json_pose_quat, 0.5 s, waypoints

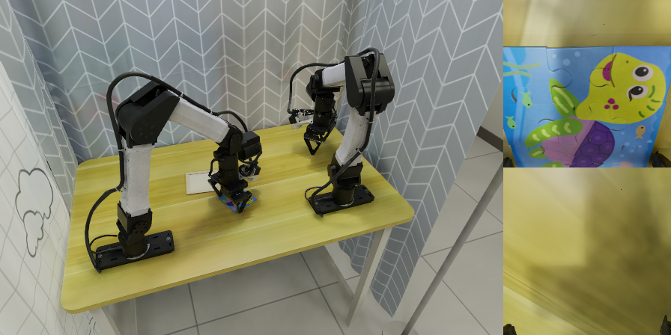R 218 -332 67, -1 1 -100, 66 -75 -1, 91. L 97 22 14, -2 1 -100, -91 -41 2, 91. Camera -637 188 752, 74 -24 -63, -31 -95 0
{"right": {"position": [0.218, -0.332, 0.067], "rotation": [0.005, -0.936, -0.353, 0.005], "gripper": 0.091}, "left": {"position": [0.097, 0.022, 0.014], "rotation": [0.003, 0.838, -0.545, -0.011], "gripper": 0.091}}

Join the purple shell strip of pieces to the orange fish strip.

{"right": {"rotation": [0.006, -0.935, -0.353, 0.005], "gripper": 0.092}, "left": {"position": [0.098, 0.018, 0.050], "rotation": [0.014, 0.838, -0.545, 0.002], "gripper": 0.092}}
